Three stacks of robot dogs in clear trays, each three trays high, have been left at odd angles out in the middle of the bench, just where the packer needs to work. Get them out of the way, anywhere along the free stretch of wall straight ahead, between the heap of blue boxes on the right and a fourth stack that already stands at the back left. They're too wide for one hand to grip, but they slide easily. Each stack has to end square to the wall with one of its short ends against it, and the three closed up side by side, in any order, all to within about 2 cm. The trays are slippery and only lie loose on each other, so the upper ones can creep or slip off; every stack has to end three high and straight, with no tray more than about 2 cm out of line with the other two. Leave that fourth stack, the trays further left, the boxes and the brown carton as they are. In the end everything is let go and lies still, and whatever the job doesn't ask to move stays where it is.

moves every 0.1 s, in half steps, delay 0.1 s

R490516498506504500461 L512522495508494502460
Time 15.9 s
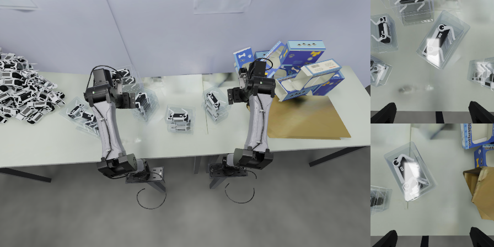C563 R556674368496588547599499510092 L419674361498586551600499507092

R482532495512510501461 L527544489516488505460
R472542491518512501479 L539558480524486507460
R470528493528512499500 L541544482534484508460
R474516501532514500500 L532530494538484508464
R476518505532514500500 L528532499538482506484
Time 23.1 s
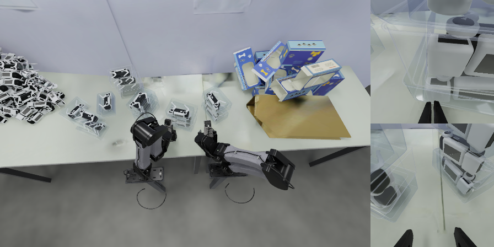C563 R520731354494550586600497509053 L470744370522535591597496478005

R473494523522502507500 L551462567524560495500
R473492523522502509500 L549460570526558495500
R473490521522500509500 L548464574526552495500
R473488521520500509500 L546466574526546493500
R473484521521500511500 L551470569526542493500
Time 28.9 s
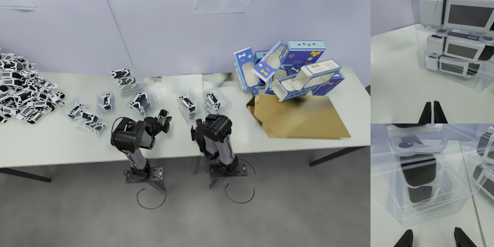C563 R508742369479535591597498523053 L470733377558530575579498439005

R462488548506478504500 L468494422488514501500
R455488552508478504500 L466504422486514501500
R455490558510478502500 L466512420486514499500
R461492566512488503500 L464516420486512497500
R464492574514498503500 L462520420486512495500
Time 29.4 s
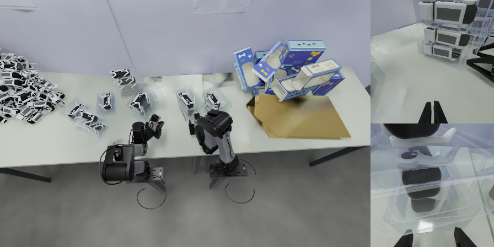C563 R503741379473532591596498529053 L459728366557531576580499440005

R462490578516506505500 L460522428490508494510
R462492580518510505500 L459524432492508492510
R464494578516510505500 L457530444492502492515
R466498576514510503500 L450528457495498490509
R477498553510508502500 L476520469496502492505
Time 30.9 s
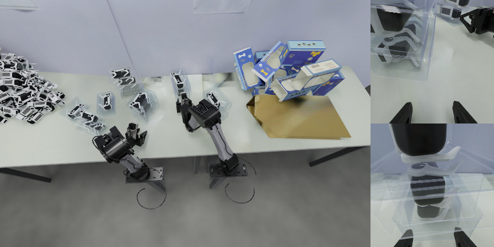C563 R485739419483516597598500518053 L426742362540535585591490461052

R486524579492516496500 L433488563520492509500
R488524574492514496500 L454486542516494507500
R491526566492512498500 L471488525512496505500
R497524554492512498500 L487490513508500502500
R502522544494510500500 L492494510
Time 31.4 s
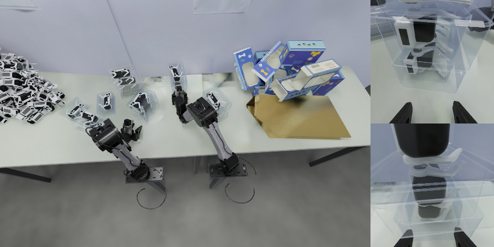C563 R479738433490516598599499511053 L417742370535530589593497464052

R510520500494506500500 L492496508
R516518461492502502500 L492496508
R521516439492500502500 L492496508
R522488425490490504500 L494496508
R514462423488480503500 L494498506
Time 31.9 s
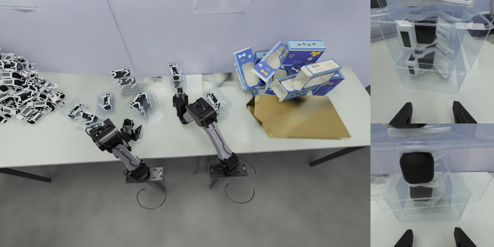C563 R483744430492522597600498508053 L417741370535529589593498464052

R510452418486472503500 L494498506
R495452448492476506500 L494498506
R494456450490476505500 L494498506
R501468440486474503500 L494498506
R516476419480472499500 L496496506
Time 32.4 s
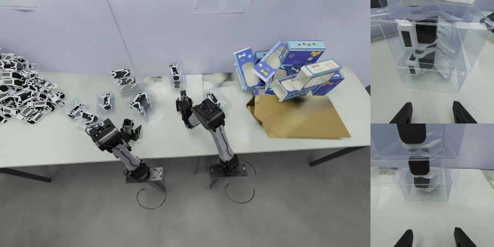C563 R487738416484528595598498518053 L416742370535529589593498464052

R507472434484476501500 L500496504
R507470436486476501500 L502496502
R513478431484476499500 L504498500
R522486415480474497500 L504498500
R517486433482478497500 L504498500
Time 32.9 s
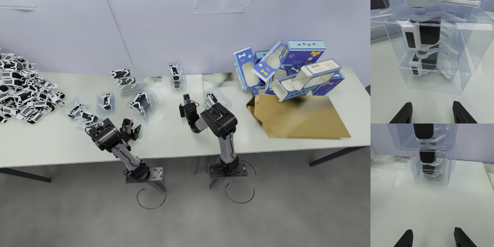C563 R490733402473537589596499529053 L415741371534529589594498465052

R519488433484476497500 L504498500
R522496425482474495500 L504498500
R530502411480474493500 L504498500
R520498427484476493500 L504498500
R520500427484476495500 L504498500
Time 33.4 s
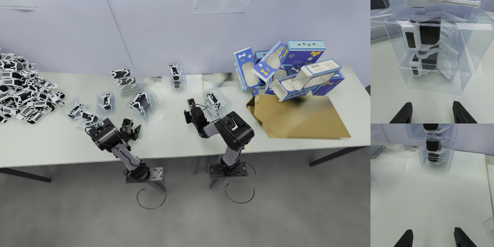C563 R496729388465544583592500539053 L415741371534529589594498465052

R526510421482474493500 L504498500
R535514408480472491500 L504498500
R526512423482476493500 L504498500
R522514421484474493500 L504498500
R526522415482472493500
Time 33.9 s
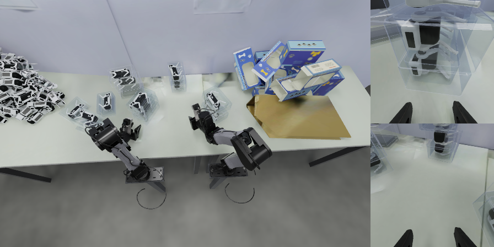C563 R502726375458549576587500548053 L415741371535528589593498464052

R535526402480468493500
R526522417482472495500
R524524415484468497500
R529530407482464497500
R537530398484462499500
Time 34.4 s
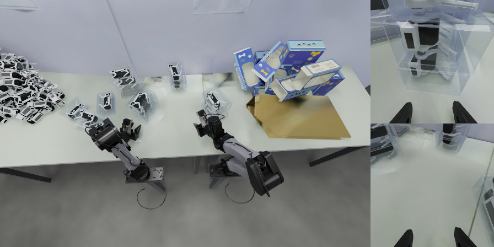C563 R509726362451552570582500558053 L416741371535528589593497464052

R522526411486464501500
R530530423490466504500
R543532434496468508500
R549530440500472510500
R538526460503476512500
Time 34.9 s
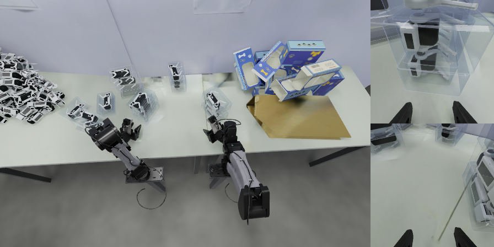C563 R524727355448551569579498561053 L416741371535528589593497464052

R525520479507478514500
R528522495509486514500
R520512501513490513500
R525500519522494509500
R534496536526500507500
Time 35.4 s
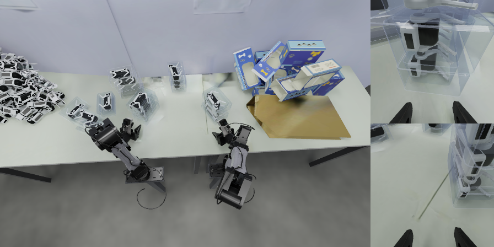C563 R536734354448550569581503559053 L416741371535528589593497464052

R548504544522508507500
R536498538522506505500
R532488542528504503500
R528482541532502504500
R524488537528502507500
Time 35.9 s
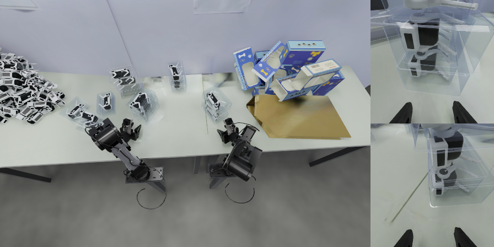C563 R545739361454546576586501551053 L416741371535528589593497464052

R518486531524502509500
R513476529524500507500
R509474524524498507500
R505480516520498509500
R505482514518498509500
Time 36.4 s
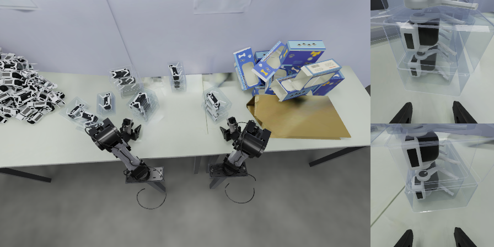C563 R550741366457541581588500547053 L416741371535528589593497464052

R503484512516496509500
R502486510515496511500
R500486508513496511500
R498482506514494509500
R494476506512492507500
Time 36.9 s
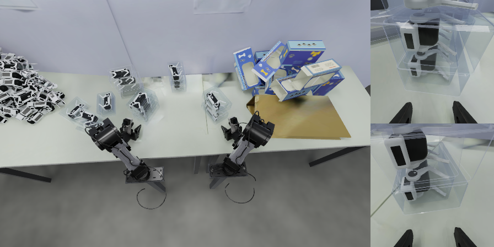C563 R553742368459537583590500544053 L416741371535528589593497464052

R492480502510492506500
R490484500508492508500
R490484500508492508500
R488486499505492510500
R488488497504492510500
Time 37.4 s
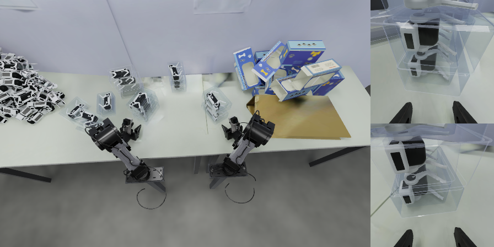C563 R553741369459535585590497544053 L416741371535528589593497464052

R488490497504492510500
R488490497504492510500
R488490497504492510500
R488490497504492510500
R488490497504492510500
R488490497504492510500
R490490498504494508500
R494492498504496506500
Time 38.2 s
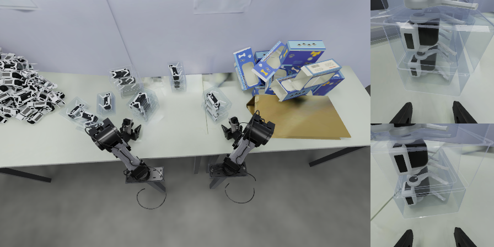C563 R553740368457533584589499546053 L416741371535528589593497464052

R496494500
R498496500
R498496500
hold
hold
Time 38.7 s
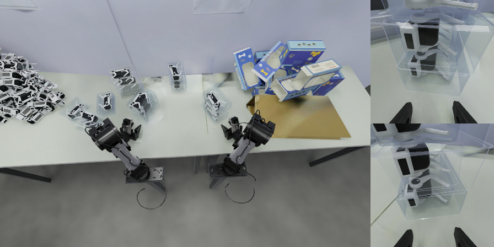C563 R552740368456531584588500547053 L416741371535528589593497464052

R497502514500494500500 L499502514500504500500
R495506530498492500500 L501506528498508500500
R492506544498494500500 L504506538498506500500
R486508545496498500500 L516510539496504498500
R484508543496504498500 L524514533494502496500
R490502546498510496500 L520508535496500500500
